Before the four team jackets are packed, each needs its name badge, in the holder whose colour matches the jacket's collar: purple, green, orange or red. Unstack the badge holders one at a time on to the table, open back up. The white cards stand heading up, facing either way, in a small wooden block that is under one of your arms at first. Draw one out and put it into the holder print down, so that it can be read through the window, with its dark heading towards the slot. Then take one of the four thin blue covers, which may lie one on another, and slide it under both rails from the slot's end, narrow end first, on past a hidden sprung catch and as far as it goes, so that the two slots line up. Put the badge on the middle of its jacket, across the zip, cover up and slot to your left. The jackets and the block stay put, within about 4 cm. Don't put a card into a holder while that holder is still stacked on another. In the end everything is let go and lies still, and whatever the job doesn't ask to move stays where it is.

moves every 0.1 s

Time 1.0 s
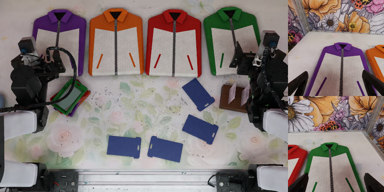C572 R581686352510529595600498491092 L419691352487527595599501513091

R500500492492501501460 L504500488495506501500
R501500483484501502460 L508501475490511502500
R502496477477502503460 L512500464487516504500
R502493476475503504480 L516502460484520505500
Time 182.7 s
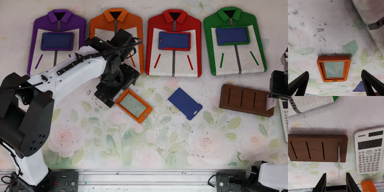C572 R595695311501600499598499481033 L482710319516598488565499576089

R500511500 L499522499
R500511500 L499521498
R500509500 L499520498
R500507499 L499517498
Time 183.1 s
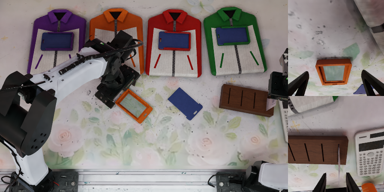C572 R595696311501600500598499481033 L482712319516598488565499576089

R500505499 L499515498
R500505499 L499515498
R499505498 L499514497
R499505498 L499514497
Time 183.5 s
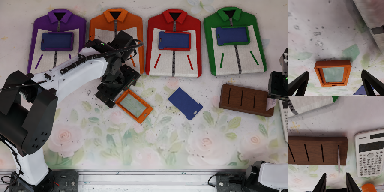C572 R595697311501600500598499481033 L482713319515598488565499576089

R499504498 L498512497
R500503499 L499507498
L500503500
hold
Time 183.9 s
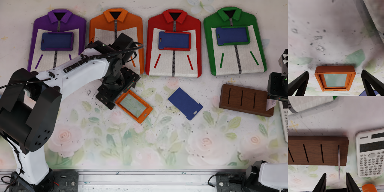C572 R595698311501600499598499481033 L481716319515598486565501576089

hold
hold
hold
L500500499500499500467
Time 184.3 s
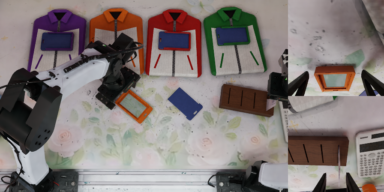C572 R595698311501600499598499481033 L481716319515598486566501576081

L500500499500499500467
L500500499500499500482
L500500500500499500491
L500500500500499500491
L500499500500499500491
L500500500
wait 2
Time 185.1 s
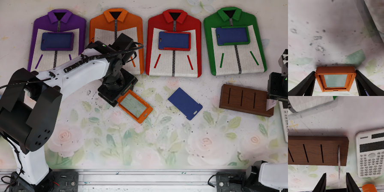C572 R595698311501600499598499481033 L481716319515598486565501576066

hold
hold
hold
R500500500500501500468
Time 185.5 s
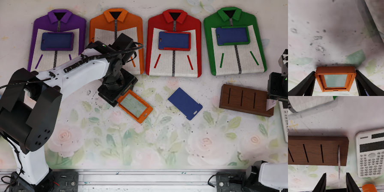C572 R595698311501600499598499481023 L481716319515598486565501576066

R500500500500501500468
R500500500500501500488
hold
hold
